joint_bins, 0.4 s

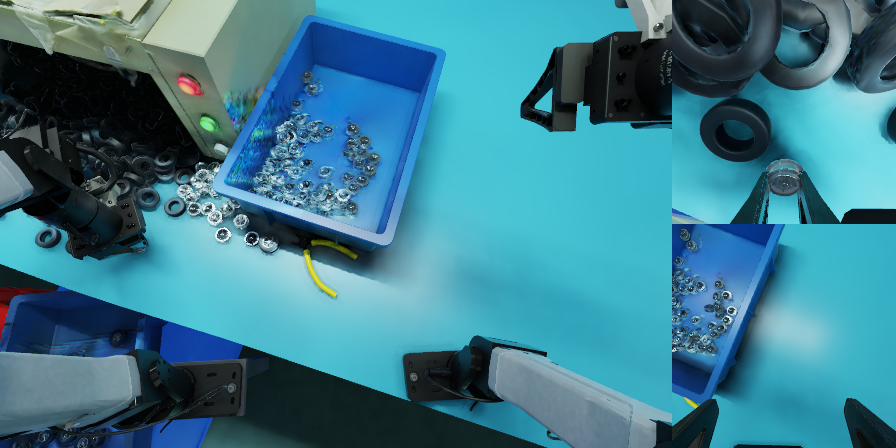R joints -13 77 98 -84 -7 -12, 275 -274 308, 47 2 -88, 1 -100 -2, 92. L joints 22 95 52 -48 0 -3, 241 330 17, -2 -1 -100, 42 -91 0, 22. Camera 59 -7 554, 36 -4 -93, -5 -100 3

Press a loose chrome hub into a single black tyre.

128 128 128 128 128 128 255 136 131 155 103 128 136 44
